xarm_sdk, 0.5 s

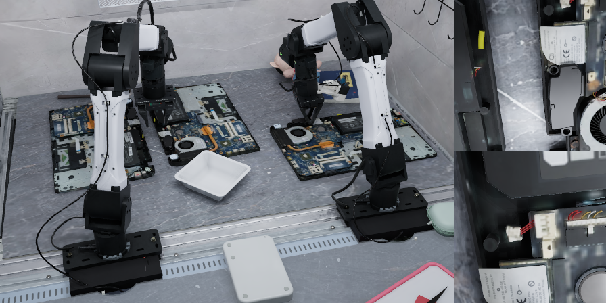R 375 -266 29, 0 -15 -99, -100 5 -1, 24. L 366 157 88, 10 1 -99, -1 -100 -1, 43. Camera -885 269 880, 79 -19 -58, -23 -97 0
right.set_servo_cartesian([375.2, -266.5, 28.7, -179.7, -8.4, -93.1])
right.set_gripper_position(216)
left.set_servo_cartesian([365.9, 156.7, 88.2, -179.6, -5.7, -0.7])
left.set_gripper_position(388)

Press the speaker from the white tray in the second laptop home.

right.set_servo_cartesian([373.5, -265.1, 26.4, -179.7, -8.2, -92.7])
right.set_gripper_position(165)
left.set_servo_cartesian([367.1, 154.5, 101.9, -180.0, -7.3, -0.7])
left.set_gripper_position(394)
